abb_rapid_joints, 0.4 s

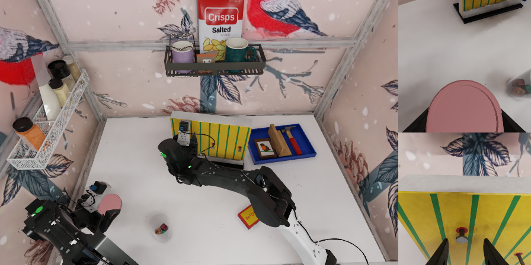R joints 56 137 111 2 65 20, 459 101 197, 97 -18 -19, -18 -98 2, 43. L joints 56 65 43 -68 49 90, 194 363 150, 62 -42 -66, -56 -83 0, 74. Camera -121 64 888, 65 0 -76, -2 -100 -1
T_ROB_R: MoveAbsJ [56.3,137.0,111.0,1.8,64.8,20.4], vmax, fine, tool0;
T_ROB_R: g_MoveTo 42.6;
T_ROB_L: MoveAbsJ [56.1,65.4,43.1,-68.0,49.3,90.5], vmax, fine, tool0;
T_ROB_L: g_MoveTo 74.0;

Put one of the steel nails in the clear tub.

T_ROB_R: MoveAbsJ [56.0,136.8,110.4,4.5,63.3,18.5], vmax, fine, tool0;
T_ROB_R: g_MoveTo 42.2;
T_ROB_L: g_MoveTo 59.6;
